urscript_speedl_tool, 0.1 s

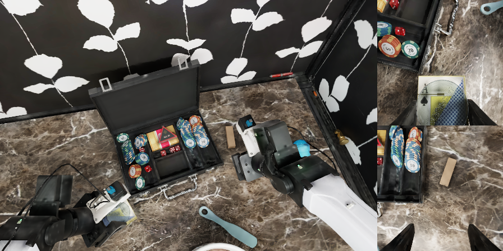R 158 652 257, -19 85 49, 93 0 36, 70. L -186 682 111, 48 84 26, 58 -8 -81, 62. Camera 766, 0 88 48, 100 0 0

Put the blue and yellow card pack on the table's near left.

speedl(in_tool([0.000, 0.000, 0.000, 0.00, 0.00, 0.00]), a=5) # right
rq_move(60) # right
speedl(in_tool([-0.128, 0.011, -0.079, 0.13, -0.02, -0.21]), a=5) # left
rq_move(113) # left
